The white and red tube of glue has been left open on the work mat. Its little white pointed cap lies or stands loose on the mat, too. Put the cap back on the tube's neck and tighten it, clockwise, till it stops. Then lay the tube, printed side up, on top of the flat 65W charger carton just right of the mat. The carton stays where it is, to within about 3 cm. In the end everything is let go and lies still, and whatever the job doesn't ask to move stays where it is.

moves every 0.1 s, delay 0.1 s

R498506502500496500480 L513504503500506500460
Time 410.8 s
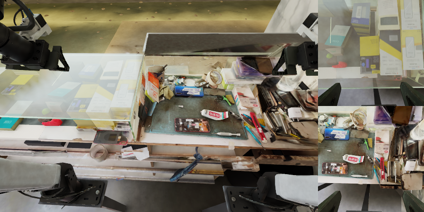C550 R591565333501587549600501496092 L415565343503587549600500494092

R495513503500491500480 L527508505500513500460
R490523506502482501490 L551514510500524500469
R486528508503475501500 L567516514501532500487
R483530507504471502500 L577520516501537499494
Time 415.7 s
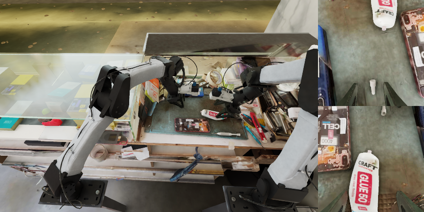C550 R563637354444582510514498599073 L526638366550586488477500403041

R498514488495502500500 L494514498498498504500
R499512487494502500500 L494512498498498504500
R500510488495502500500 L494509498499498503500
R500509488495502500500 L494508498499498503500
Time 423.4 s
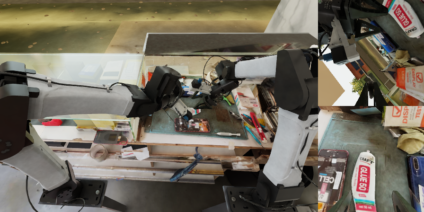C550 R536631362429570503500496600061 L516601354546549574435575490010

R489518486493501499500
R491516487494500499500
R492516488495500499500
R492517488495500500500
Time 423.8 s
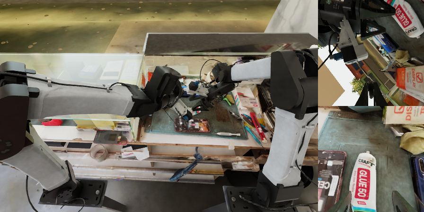C550 R534634362429571503501497600061 L516601354546549574435575490010

R493518487495500500500
R493518487495500500500
R492517487495500500500
R493514486495500500500
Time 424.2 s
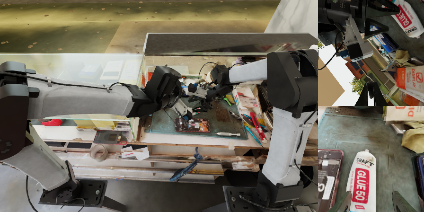C550 R533637362429571503501497600061 L516601354546549574435575490010

R493511486495500500500
R494509487496500500500
R495508488496500500500
R495508487495500500500
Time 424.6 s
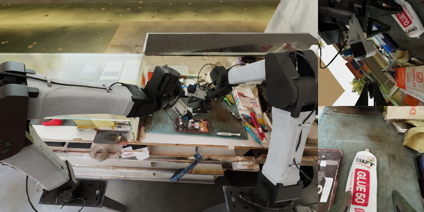C550 R533639362429571503501498600061 L516601354546549574435575490010

R495508487496500500500
R495505490497500500500
R497502494
hold
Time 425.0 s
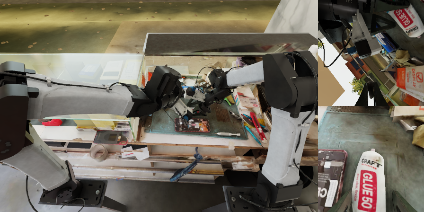C550 R531641358429571500501501600061 L516601354546549574435575490010

hold
hold
R500498501
R500498501
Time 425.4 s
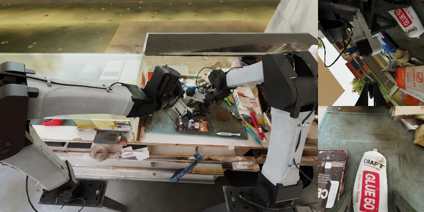C550 R531641358429571500502502600061 L516601354546549574435575490010

R500498501
R500498501
R500498501
R500498501
R500498501
R500498501
R500498501
R500498501
R500498501
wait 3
R499499500
R497501500
R497501500
R498501499
R499501498499500500477
R499501498499500500477
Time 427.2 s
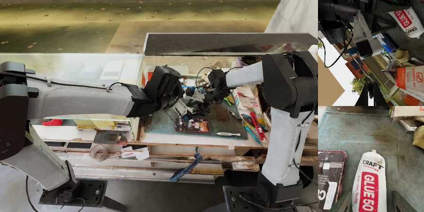C550 R531641359429571501501501600056 L516601354546549574435575490010

R499501498499500500488
R499501498499500500489
R499501498499500500489
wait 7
R502493499
R504486499 L501500501501500501500
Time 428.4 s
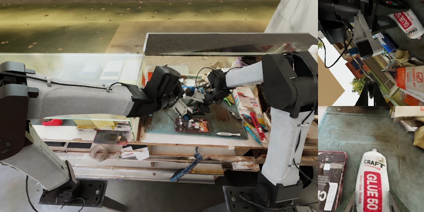C550 R531641358429571500501501600049 L516601354546549574435575490010

R505475498506503507490 L501499501
R507463501514506514490 L501498501503500501500
R506459497516508521490 L502498501504500502500
R507460495514510525490 L501499500504500503500
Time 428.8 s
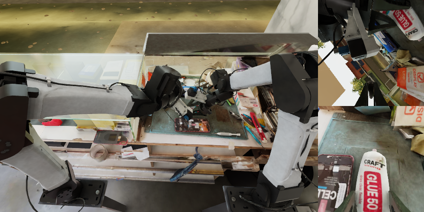C550 R531636356425565508504493600049 L516600354546548575436576491009

R506466490511510527490 L500501500504500504500
R505469486509509528490 L500501501504500503500
R504470485507509528490 L500501500504500504500
R505471484504509528490 L500502500504500504500
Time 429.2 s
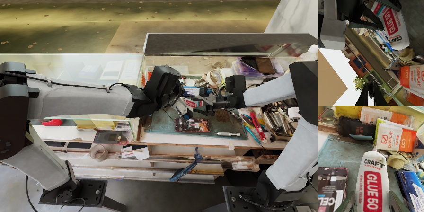C550 R532625356413538530519468593049 L516599355546545576435576494009

R503477485498507524490 L501502500504500504500
R503484488492506521490 L501503499504500504500
R501495496487504514490 L501504498503500504500
R499504501485503508490 L501505498502500504500
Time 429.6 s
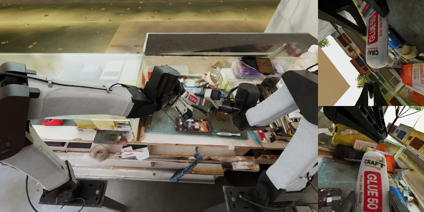C550 R532613351408510539532460586049 L516598356546543578435576497009

R500505504489503504490 L501505498501500503500
R501504505494503502490 L502504498
R501504505497503501490 L501504498
R502504505498503500490 L501505499
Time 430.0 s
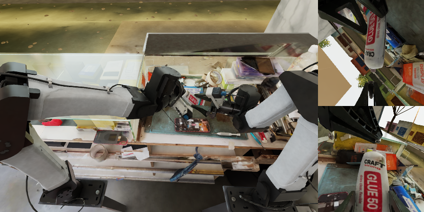C550 R532613351408509539535471589049 L516598355545543578434575498009

R502505506499503500490 L500505500
R502505506 L500504500
R502505505 L501504500
R502504504 L501504500
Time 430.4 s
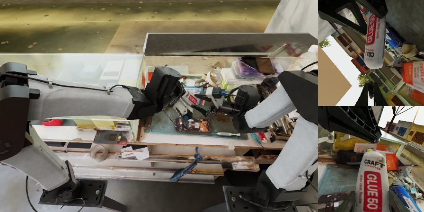C550 R532614351409509539535471589049 L516598355545543578433574498009

R501501503 L501504500
R501500502 L501504500
L500503500
hold
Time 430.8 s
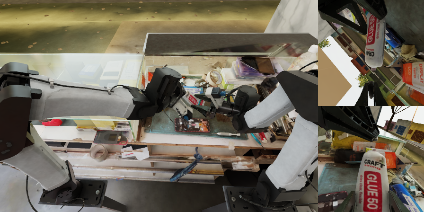C550 R532614352409510541537472589049 L516599355545543578433574498009

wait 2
L502503500501499500500
L504505501
L503506500
L502506501501498501500
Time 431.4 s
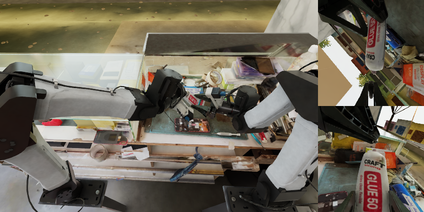C550 R532615352409510541537472589049 L517600355545543579433574498009

L503504501502497501500
L502503501501497501500
hold
L500496502
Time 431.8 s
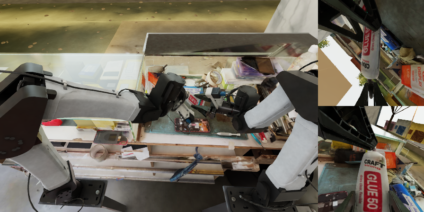C550 R532615352409510541537472589049 L518602355543543580431573498009

L501496502
L501496501
L501496501
L502496501
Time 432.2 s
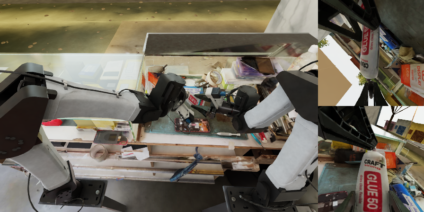C550 R532615352409510541537472589049 L518602355542543580431572497010

L502496501
L502496501
L502496501
L502496501
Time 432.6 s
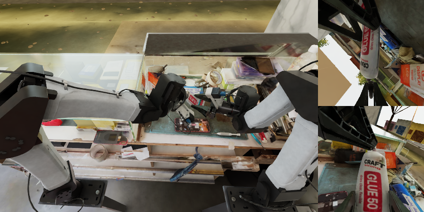C550 R532615352409510541537472589049 L518602355542543580431573497010

L501496501
L501498501
hold
hold
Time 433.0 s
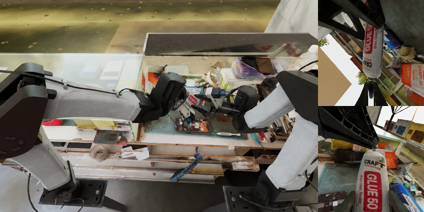C550 R532615352409510541537472589049 L518601355542542580432573497010

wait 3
L501501500
hold
L502501500
L502501500
L502501499
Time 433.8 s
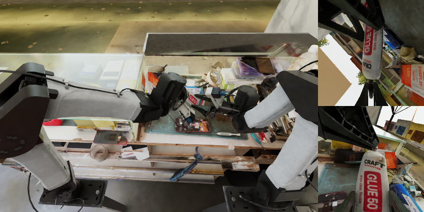C550 R532614352409510541537472589049 L519602355542542580432573497010

L502501499
L502501499
L502502499
L503502499
L504503499
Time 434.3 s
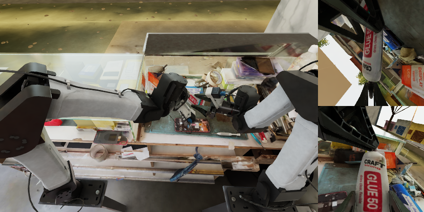C550 R532614352409510541537472589049 L519602355542543580432573497010

L504503498
L504503498
L504503498
L504503498
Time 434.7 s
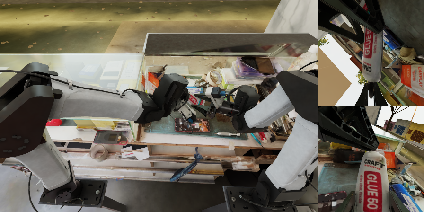C550 R532614352409510541537472588049 L519602355541542581431573496010

L504503497
L504503497
L503503497
L502503498
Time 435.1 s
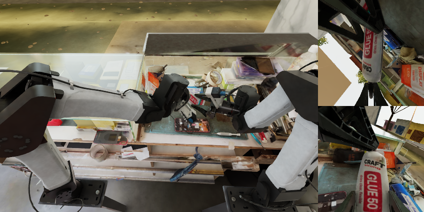C550 R532615352410510542538472588049 L519602356540542582432573496010

L502503497
L502503497
L502503497
L502503497
L501503497
L501503498
L501503498
L501503497
L501502498
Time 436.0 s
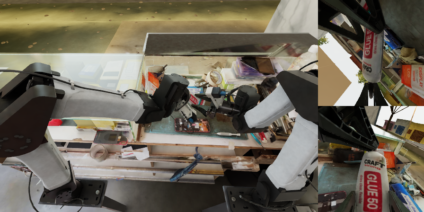C550 R532614352410510542537472588049 L520603355540542581432573497010

L500502499
L500502499
L500502499499501501540
L500501499499501501540
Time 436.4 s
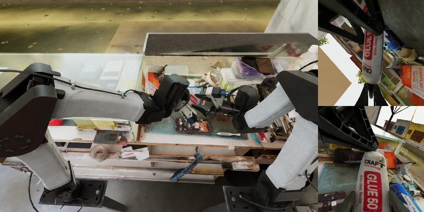C550 R532614352409510541537472588049 L520603355541542581432573497019

L498501500500499501526
L493500505501496501506
L491500506501496501500
L492500506501496501500
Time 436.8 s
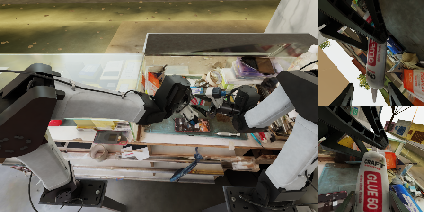C550 R532614352409509540536472589049 L522603353545543579432574498054

L493500505501497501500
L495499504501497501500
L493497504
L492495504
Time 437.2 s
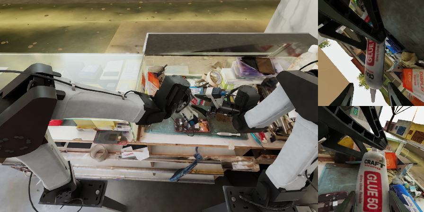C550 R532614352409509540536472589049 L522603354544543579432573498054

L493494503495497494500
L493493503489495487500
L495489504480491474500
L499482504473488462500
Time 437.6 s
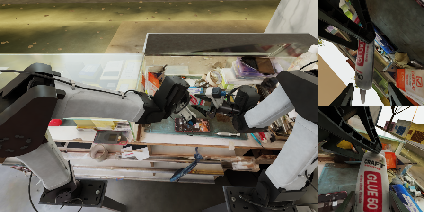C550 R532614352409510541537472589049 L519607354541548578434574489054

L501478504467485456500
L502476505464482453500
L503475505463480453500
L505475503461480453500
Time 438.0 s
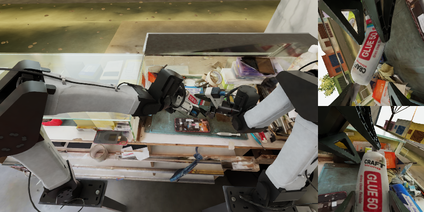C550 R532615352409510541537472588049 L517608354546557568466582454054

L506474501460479455500
L507474500458479456500
L509471499458478457500
L511470500457477458500
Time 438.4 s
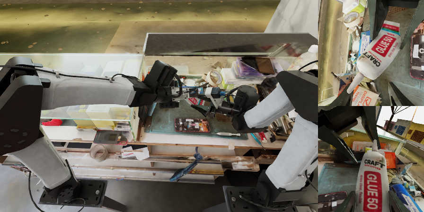C550 R532615352409510541537471588049 L516609355552565556510560421054

L512468500457476461500
L512470500456476463500
L512474501455475466500
L511479501453474468500
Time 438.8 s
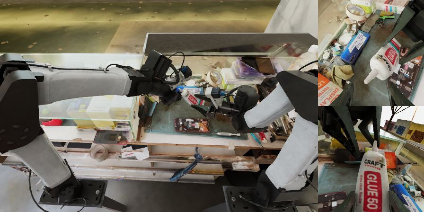C550 R532614352409510541537471588049 L516605354560568543547514413054

L511483501452473471500
L510484500451473474500
L511483501451473476500
L511482502451472477500
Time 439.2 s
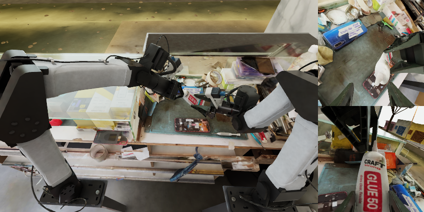C550 R532614352409510541537471589049 L516605354564571528569463438054

L511482502451471480500
L510482501450471482500
L510482501450471485500
L510483502450470486500
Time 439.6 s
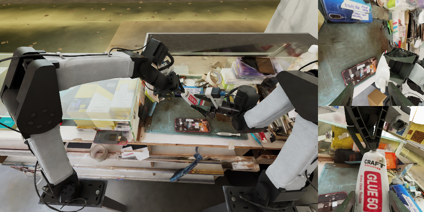C550 R532614352409510541537471589049 L517606354567573513574434489054

L510484502451470489500
L510484502450470491500
L510484503450469493500
L510485503450469495500
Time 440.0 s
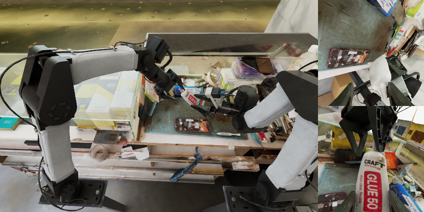C550 R532614352409510541537471589049 L518606353568573498565440547054

L509485503456473496500
L509486503462476496500
L508485503472482496500
L507485503478487496500
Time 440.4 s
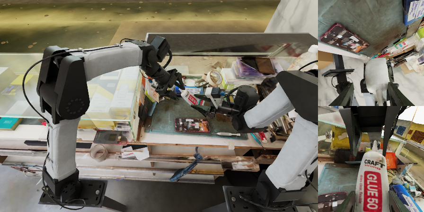C550 R532614352409510541537472589049 L519606353569571487547470583054

L505485504487493495500
L504486504493496495500
L503487504497498495500
L503487504499500495500
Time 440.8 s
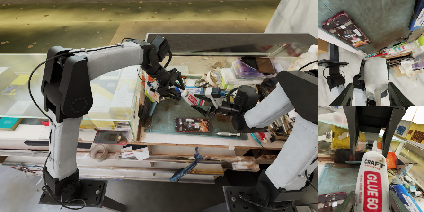C550 R532614352409510541537472589049 L520606353570569483538482591054

L503487504500500495500
L503487504500501495500
L503489504500501496500
L502492503500501497500
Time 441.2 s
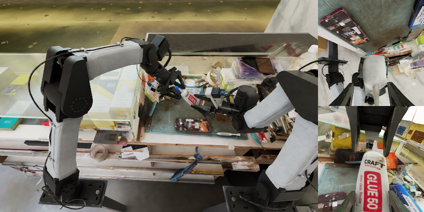C550 R532614352409510541537472589049 L520604354572567483538482591054

hold
hold
hold
hold
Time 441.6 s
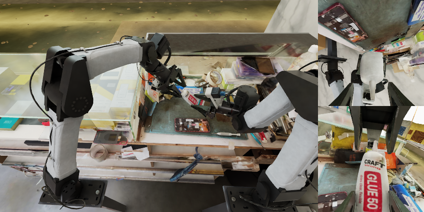C550 R532614352409510541537472589049 L521603354573566482538482591054

hold
hold
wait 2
L500501501500500500482
L500502502500499501482
